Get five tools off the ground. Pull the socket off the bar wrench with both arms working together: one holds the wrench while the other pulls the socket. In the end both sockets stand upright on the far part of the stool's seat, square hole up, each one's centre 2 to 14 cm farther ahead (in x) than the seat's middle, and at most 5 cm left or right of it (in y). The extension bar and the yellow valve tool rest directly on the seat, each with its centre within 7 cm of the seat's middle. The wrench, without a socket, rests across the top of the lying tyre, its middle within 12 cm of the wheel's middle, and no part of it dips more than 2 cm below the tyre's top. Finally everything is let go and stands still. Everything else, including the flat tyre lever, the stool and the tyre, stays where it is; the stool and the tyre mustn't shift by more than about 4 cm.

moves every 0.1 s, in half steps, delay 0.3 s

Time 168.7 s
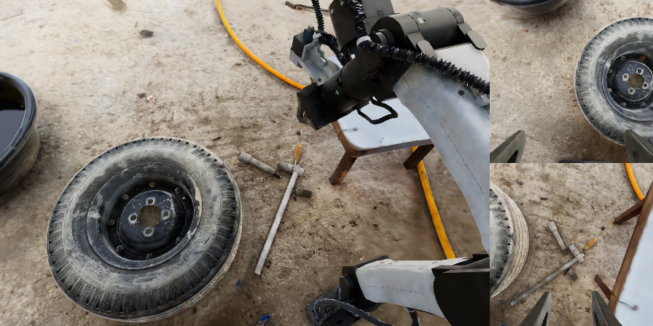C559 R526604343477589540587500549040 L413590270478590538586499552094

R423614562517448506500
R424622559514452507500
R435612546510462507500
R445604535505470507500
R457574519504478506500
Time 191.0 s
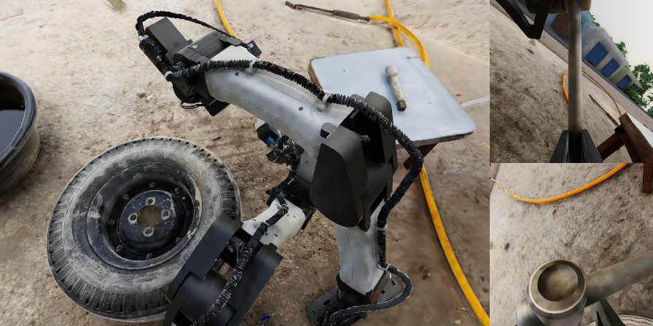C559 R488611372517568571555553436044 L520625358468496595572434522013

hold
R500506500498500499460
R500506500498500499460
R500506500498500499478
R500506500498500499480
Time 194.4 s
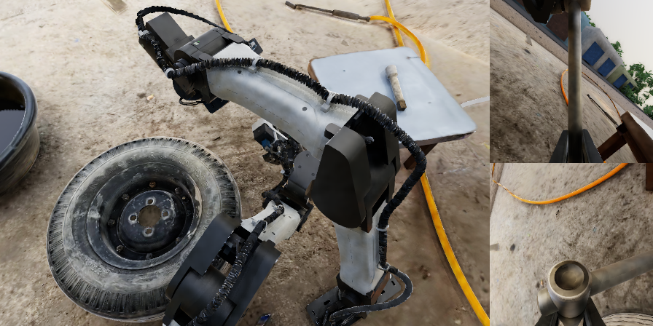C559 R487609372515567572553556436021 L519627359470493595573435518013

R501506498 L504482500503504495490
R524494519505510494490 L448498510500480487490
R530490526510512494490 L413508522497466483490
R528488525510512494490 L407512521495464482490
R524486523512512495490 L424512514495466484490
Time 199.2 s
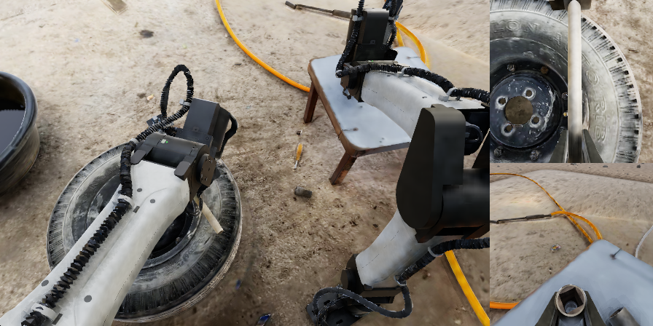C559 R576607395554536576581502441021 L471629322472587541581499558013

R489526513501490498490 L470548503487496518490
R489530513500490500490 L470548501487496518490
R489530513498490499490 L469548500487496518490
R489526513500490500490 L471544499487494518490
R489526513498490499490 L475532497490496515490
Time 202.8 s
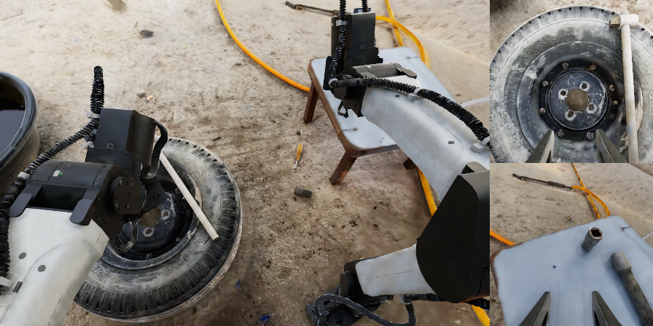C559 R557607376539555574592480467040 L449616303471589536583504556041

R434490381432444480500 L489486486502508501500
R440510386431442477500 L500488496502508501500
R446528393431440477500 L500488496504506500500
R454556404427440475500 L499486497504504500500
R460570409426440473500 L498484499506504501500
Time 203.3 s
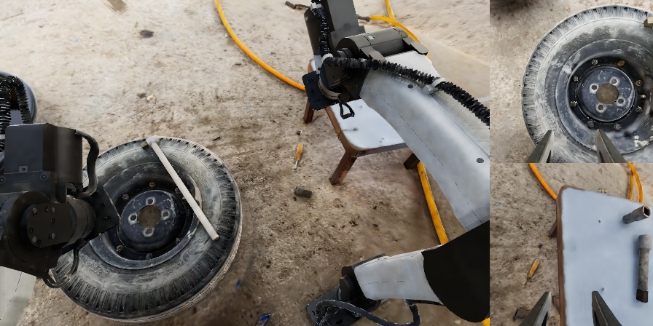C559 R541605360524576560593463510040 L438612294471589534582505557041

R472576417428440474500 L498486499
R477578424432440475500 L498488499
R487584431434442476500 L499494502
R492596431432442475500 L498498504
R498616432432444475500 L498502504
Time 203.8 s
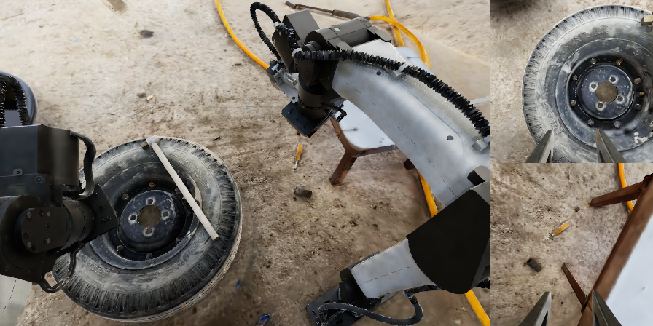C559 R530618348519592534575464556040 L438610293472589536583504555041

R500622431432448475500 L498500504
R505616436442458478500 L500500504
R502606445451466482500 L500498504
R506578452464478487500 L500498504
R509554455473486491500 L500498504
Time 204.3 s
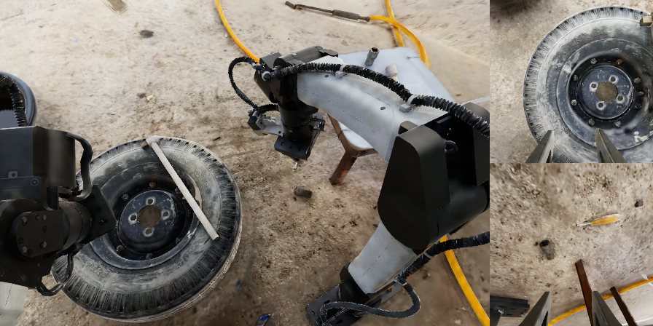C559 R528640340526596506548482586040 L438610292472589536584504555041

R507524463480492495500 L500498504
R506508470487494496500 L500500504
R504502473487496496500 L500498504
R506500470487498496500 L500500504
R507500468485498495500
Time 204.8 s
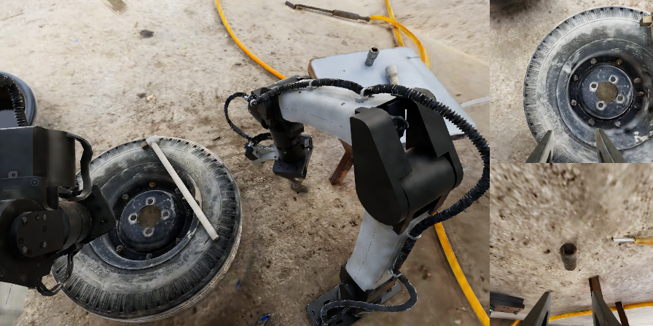C559 R529654335532595494537493593040 L438610292472589536584504555041

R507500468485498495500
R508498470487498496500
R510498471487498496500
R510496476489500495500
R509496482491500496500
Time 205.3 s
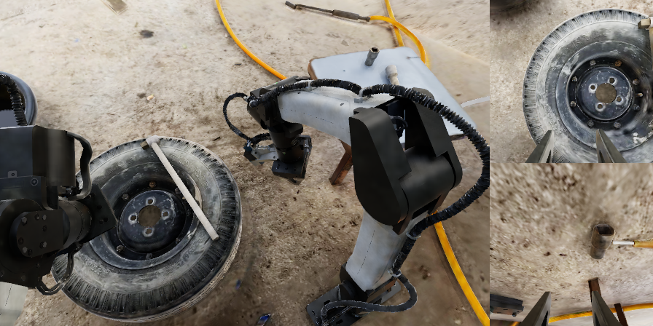C559 R528654335531595494536493593040 L438610293472589537584504555041

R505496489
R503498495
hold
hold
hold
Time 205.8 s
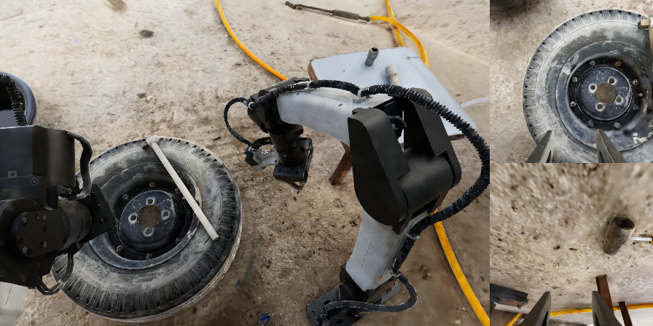C559 R529654332533594489536498593040 L438610293472589537584504555041

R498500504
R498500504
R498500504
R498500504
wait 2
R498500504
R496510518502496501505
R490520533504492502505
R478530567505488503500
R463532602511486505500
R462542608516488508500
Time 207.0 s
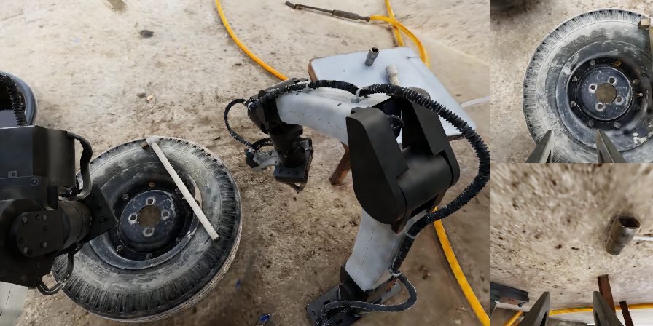C559 R529655331534593487535500594043 L438610293472589537584504555041

R473550591516492508500
R491544554512494504500
R501534534508498502500
R504532524506498501500
R505532518
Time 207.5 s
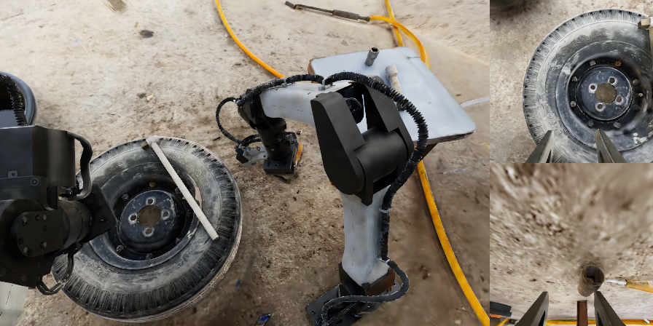C559 R524663342534593489529500596044 L438610293472589537584504555041

R504524515
R505518513
R505516512
R506514510
R506512510
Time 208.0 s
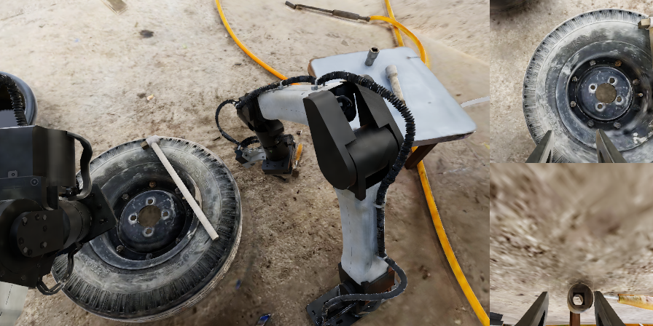C559 R524667344535593491528499596044 L438610293472589537584504555041

R506510510
R506510510
R506510510
R507510508502502501460
R505506507502502501460
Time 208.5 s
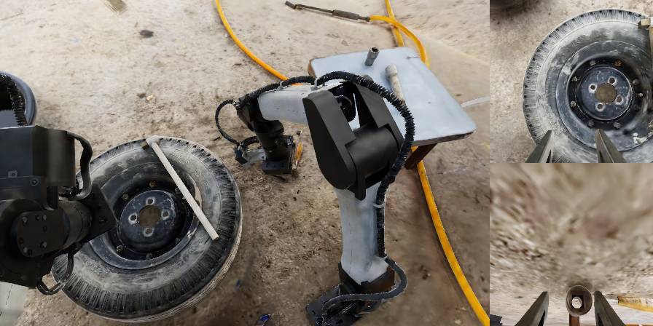C559 R523668344535593491528499596044 L438610293472589537584504555041

R503504504502500501476
R502504501500500500480
R502504501500500500480
R502502501500500500480
hold
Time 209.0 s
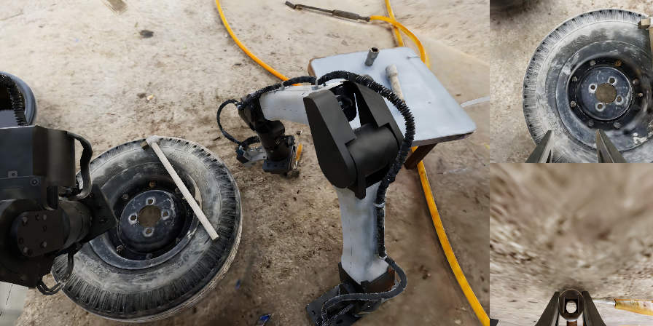C559 R524669345534594492528498596021 L438610293472589537584504555041

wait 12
R502484501
R502464501
R502440501
R502416501
R490392511513514513490
R481376520527526527490
R480350531547536541490
R480330541558542549490
R481322548567546555490
R481328553569546559490
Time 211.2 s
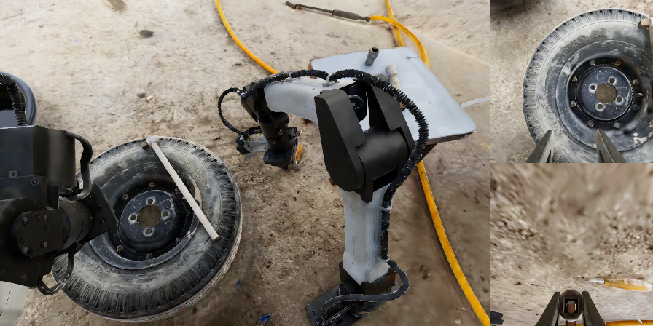C559 R524660348529596495533495594021 L438610293472589537584504555041

R483334556569546563490
R487338558569546563490
R495338564568548565490
R501334570567548564490
R515330583569548563490
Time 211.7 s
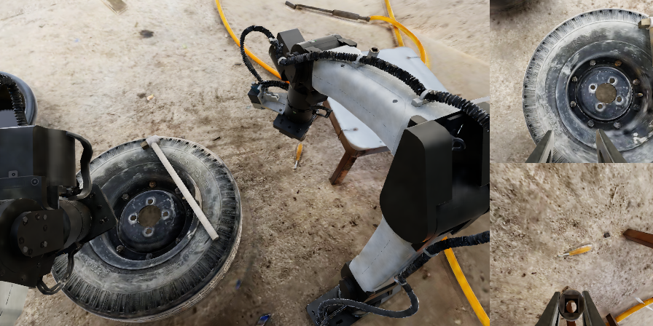C559 R524631356502597526560478577021 L438610293472589537584504555041

R526324596572546562490
R549324609577546560490
R569322619582546560490
R589338618584542555490
R599354611584538550490
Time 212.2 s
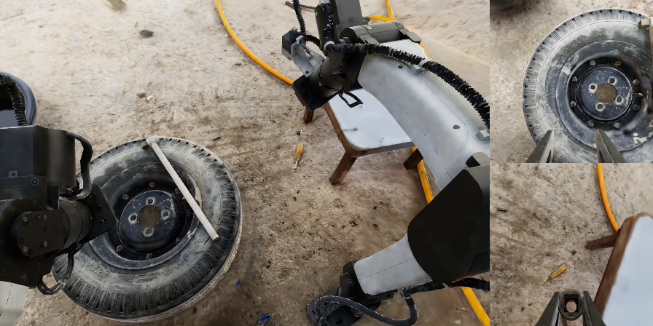C559 R532612368489583555586481547021 L438610293472589537584504555041

R608398589575532542490
R612428571568528534490
R582466534555520525490
R550492502543514517490
R512492493533504510490
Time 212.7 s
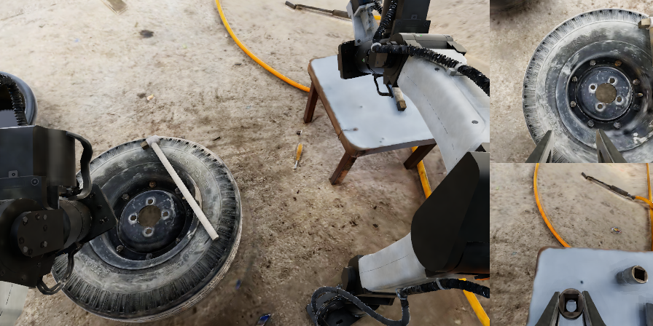C559 R557603385493560580599495512021 L438610293472589537584504555041

R497490487523500507490
R494492490513500506490
R493494492508500506490
R493498492504500506490
R493500492502500505490
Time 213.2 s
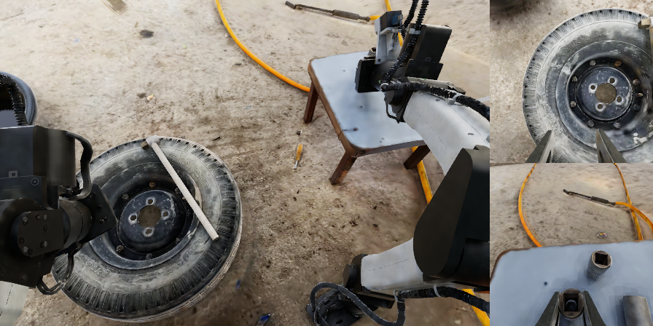C559 R567609385497546589600501503021 L438610293472589537584504555041

R493502492501500507490
R493504492501502507490
R493504492499502506490
R493506492499502506490
R494506490497500505490
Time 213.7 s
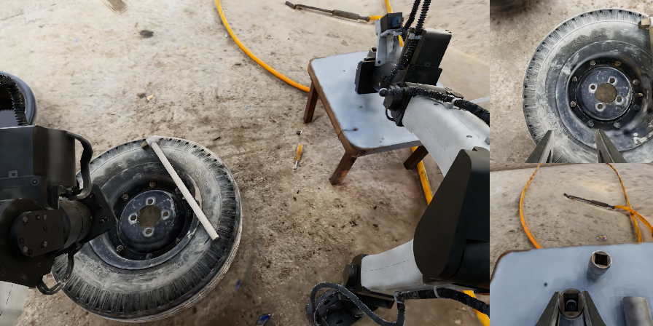C559 R567609385496543590600501504021 L438610293472589537584504555041

R494506490497500505490
R494506490497500505520
R494506490497500505520
R493506492497500505517
R495478502505500503500
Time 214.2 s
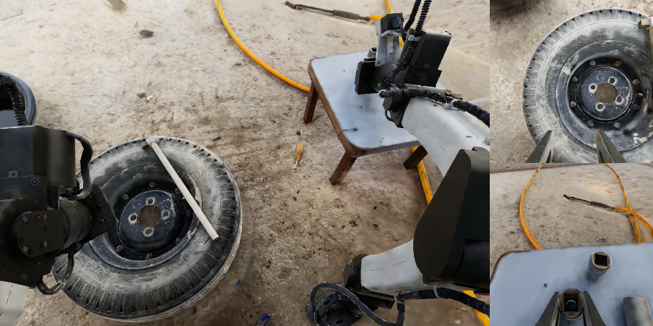C559 R567609385496543590600501504022 L438610293472589537584504555041

R496464507511500501500
R496466507511500501500
R499466506511500501500
R499466506510500498500
R499466506510500498500
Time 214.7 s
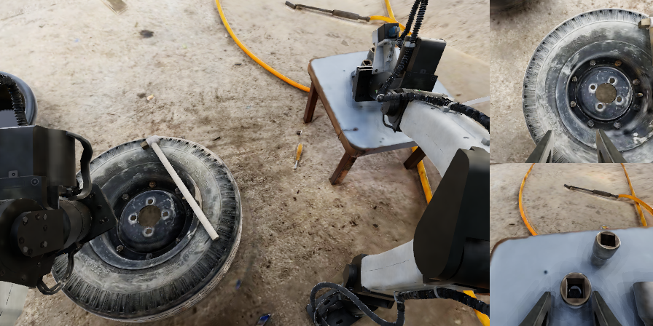C559 R567614383496548588600504503040 L438610293472589537584504555041

R499468506511498496500
R502470505509500495500
R502476505508500497500
R501484507505500498500
R502492505
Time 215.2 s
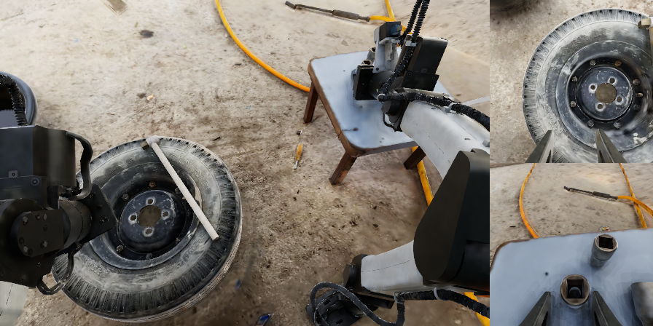C559 R567612383496547588600505502040 L438610293472589537584504555041

R503496504
hold
hold
hold
hold
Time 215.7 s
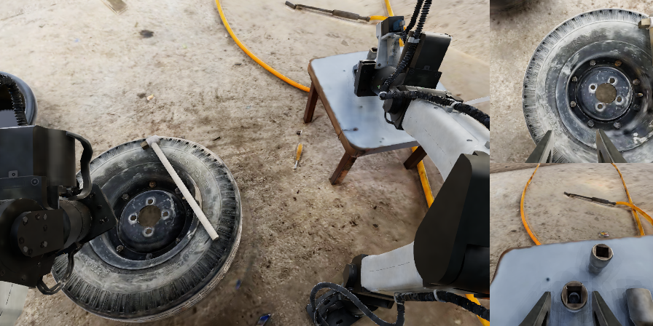C559 R567610383496544590600504502040 L438610293472589537584504555041

hold
hold
R500504500
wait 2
R501482489
R503460477
R501436462
R499422448
R493440441489516499500
R485470439479534501500
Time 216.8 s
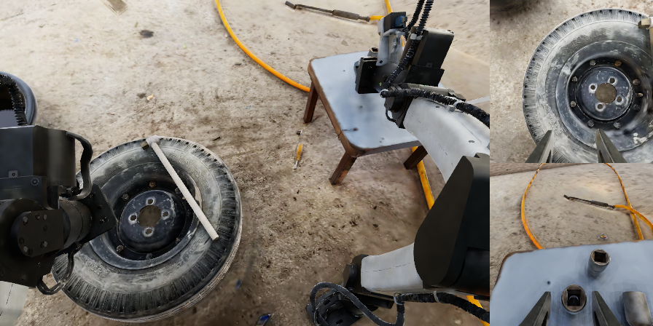C559 R567606383496542591600504502040 L438610293472589537584504555041

R440502446479542498500
R397516451480542495500
R373534455488540492500
R377544455495542491500
R408592452493542496500
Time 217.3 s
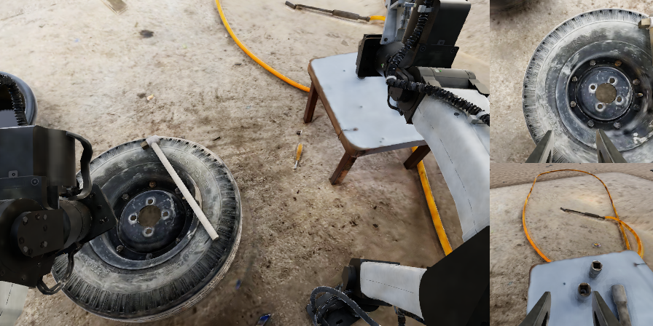C559 R558589376504539592600502495040 L438610293472589537584504555041

R434648452487540503500
R478698458479540510500
R501708462479540516500
R523692467484538519500
R530676470490534520500
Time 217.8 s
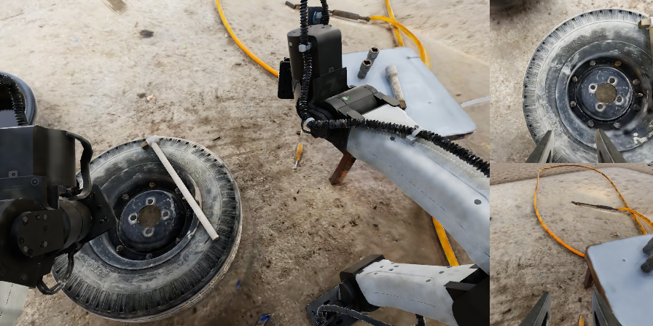C559 R527600368511542590599502487040 L438610293472589537584504555041

R535668470490528511500
R538662468488522501500
R540634468487518494500
R543610468486514488500
R537568476491512491500
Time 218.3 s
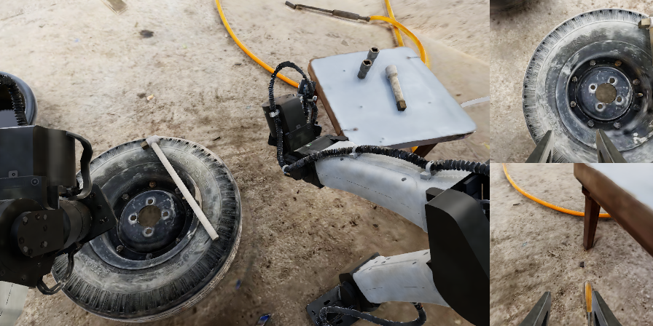C559 R529635362520554581595509471040 L438610293472589537584504555041

R530544479494510490500
R529534481494510490500
R530536479492510489500
R532538476490510488500
R532540476488510488500
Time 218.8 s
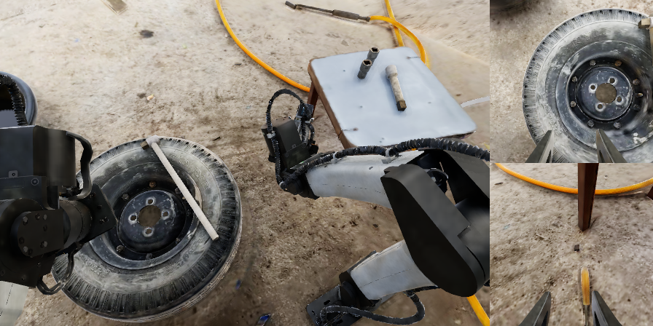C559 R530647360522557579595508468040 L438610293472589537584504555041

R529534477490508488500
R521522484493506492500
R514512489496504494500
R507506495
R504506496
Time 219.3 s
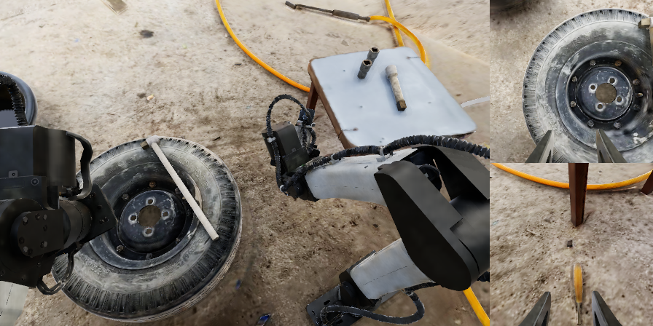C559 R533650359526558577594505465040 L438610293472589537584504555041

R502504496
R500504496
R499504497
R499504497
R499504497
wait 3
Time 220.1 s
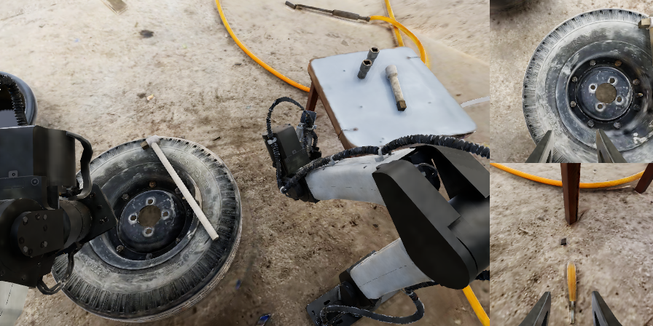C559 R534651358528558576593502464040 L438610293472589537584504555041

R491504518504496504500
R485508535512492508500
R494532539510492507500
R501546538505494507500
R499544529502494505500
R493530523503494504500
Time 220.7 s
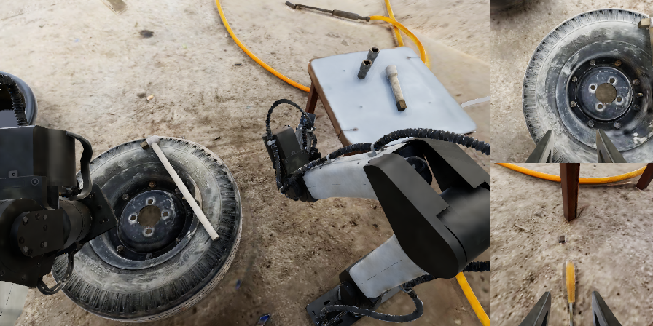C559 R535655359529559575593501463040 L438610293472589537584504555041

R485510522506492505500
R485502522508492506500
R487502518506492505500
R488504514504492504500
R489504513503492504500
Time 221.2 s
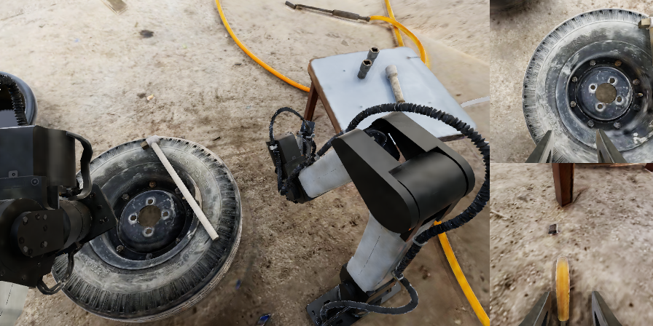C559 R538664361530561573593499462040 L438610293472589537584504555041

R491504509503492504500
R490504506501492503500
R491504505501492503500
R491504505499492502500
R490502506499492502500
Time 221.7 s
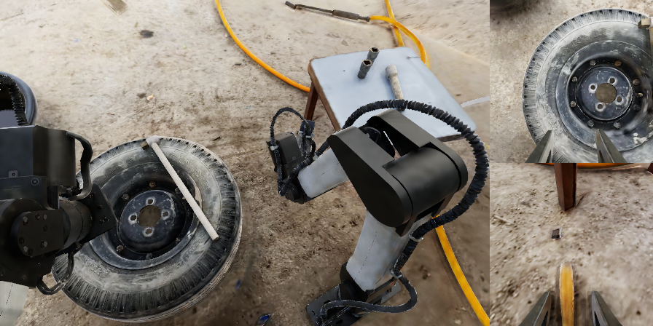C559 R537665362530559575593501462040 L438610293472589537584504555041

R491504505499494502460
R492504503499494502460
R496504500497498501483
R498504499497498501489
R498502499497500501489
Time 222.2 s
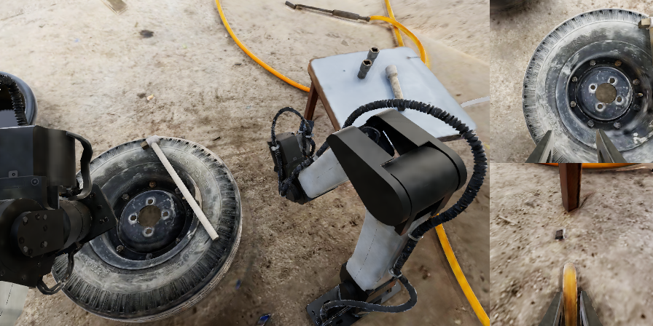C559 R536665363528559576593502464015 L438610293472589537584504555041

R498502499497500501489
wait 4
R510498480487506494490
R519492461479512488490
R503442462486514480490
R490394466495518473490
R462342481512514466490
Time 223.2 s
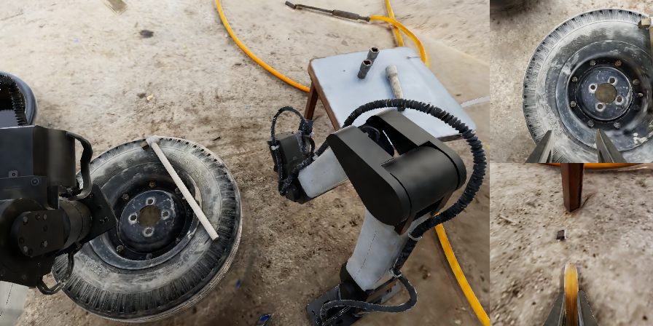C559 R536665363528560575593501464012 L438610293472589537584504555041

R450306498529514463490
R454302493533512460490
R465308485531512460490
R493312483524510474490
R514310485522508491490
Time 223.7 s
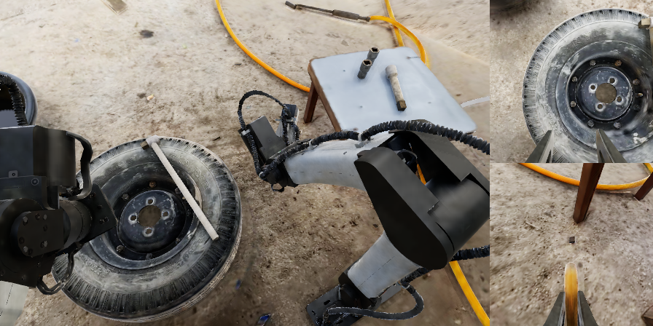C559 R526647359536558572592487464012 L438610293472589537584504555041

R568332484516510508490
R605358482510510521490
R640396487500512527490
R644418493497508530490
R641430512502504528490
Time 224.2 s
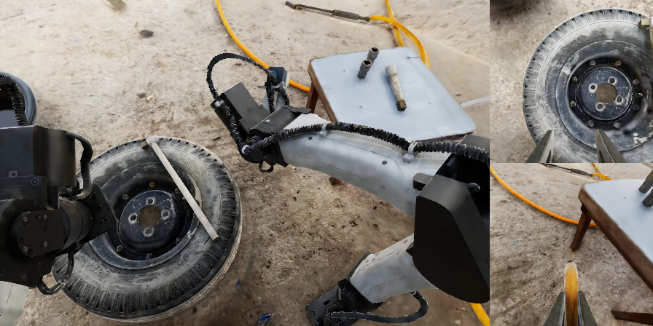C559 R523618358540550576591484463012 L438610293472589537584504555041

R638432528508502524490
R630444553516508517490
R620448577522512511490
R571464595525508503490
R535480606524502501490
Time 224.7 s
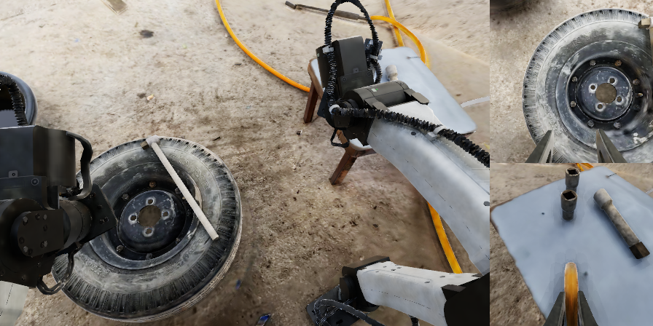C559 R559610357542563565586496448012 L438610293472589537584504555041

R504488582521496497490
R499480562522496495490
R498480539518498495490
R499482529515500496490
R500484522515500496490
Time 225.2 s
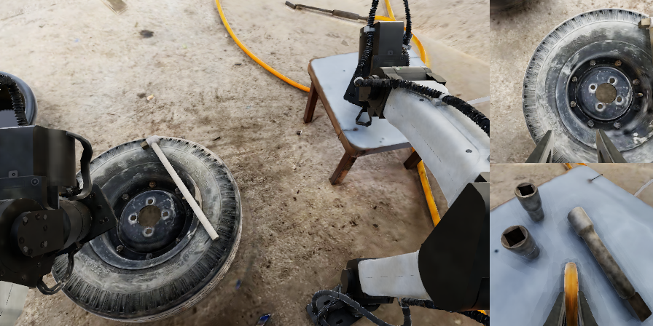C559 R572614369543566562582500443012 L438610293472589537584504555041

R501488521513500495490
R501490521513500495490
R500492518513500497490
R501490516513500497490
R501490516511500496490
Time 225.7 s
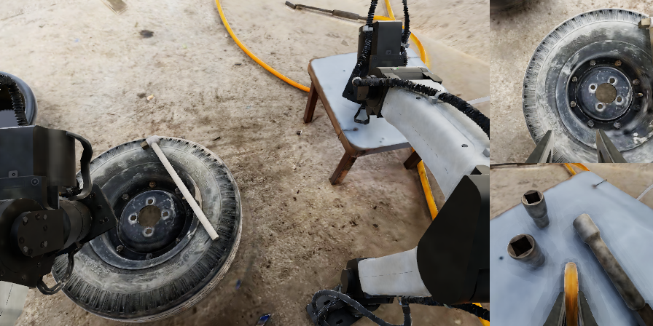C559 R572614371543564564583501444012 L438610293472589537584504555041

R499490515511500496490
R499490515511500496490
R501492512511500496521
R504490511508502497521
R504490506505502498517
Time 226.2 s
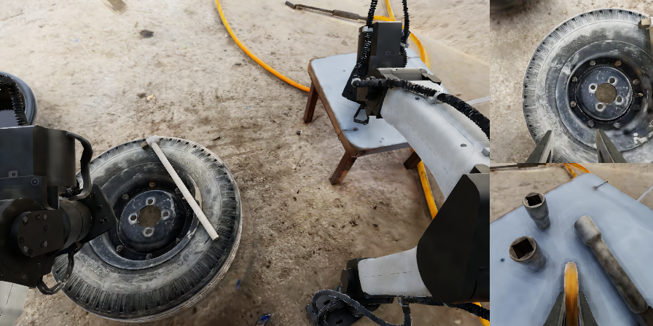C559 R572614371543563565583502444012 L438610293472589537584504555041

R503492504
R503492504
R503492504
R503492504
R502492501
R502492501
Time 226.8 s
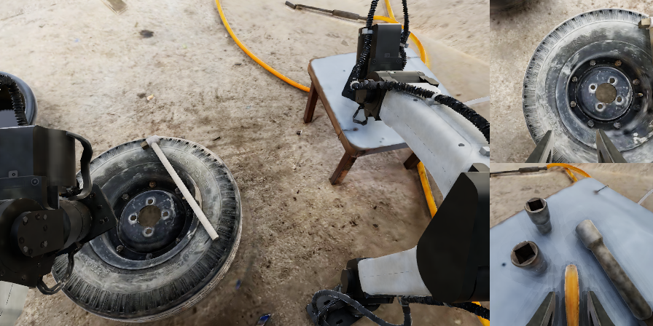C559 R572614372543561566583503444032 L438610293472589537584504555041

R502492501
R502492501
R502492501
R502492501
R502492501
R502494501
R501494503
R499494502
R499494502
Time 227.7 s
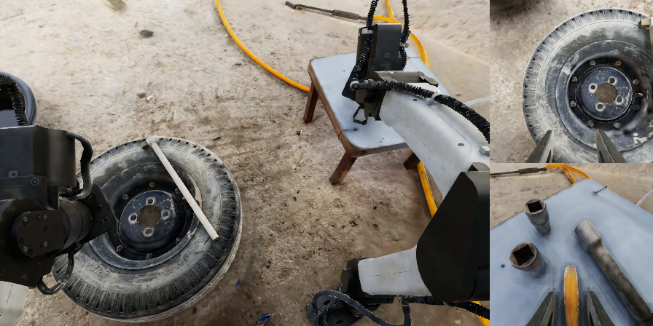C559 R572614372544561566582502443032 L438610293472589537584504555041

R500496500
R499496502
R499496502
R499496502
R500496500
R500496500
R499496502
R499496502
R500474496507500499509
R499450488513500500509
R499422479522500500505
R501398471530500502500
R499410462504502500500
R497438456476504499500
R490450479473500500500
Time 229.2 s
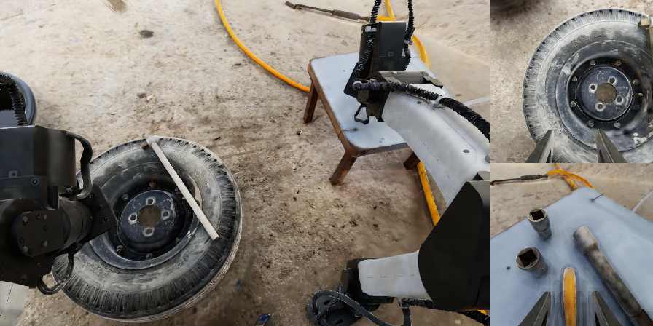C559 R573609371544557569582505443040 L438610293472589537584504555041

R481472497476498499500
R484512497475498501500
R488528492478500500500
R495532484481500502500
R496526485486502502500
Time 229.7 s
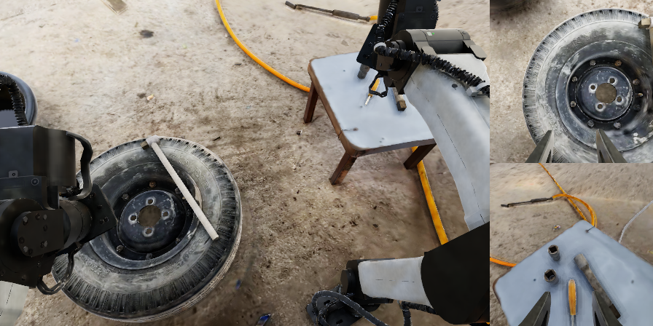C559 R571589371544554572583507444040 L438610293472589537584504555041

R497520487490502502500
R496520489490502502500
R497516492493500501500
R498512495
R499508497
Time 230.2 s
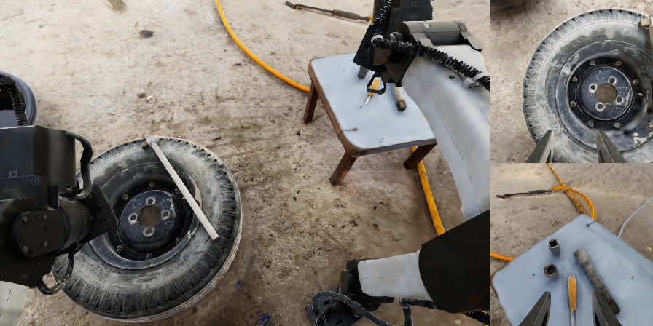C559 R571591370544558569583503444040 L438610293472589537584504555041

R498504499
R500504500
hold
hold
hold
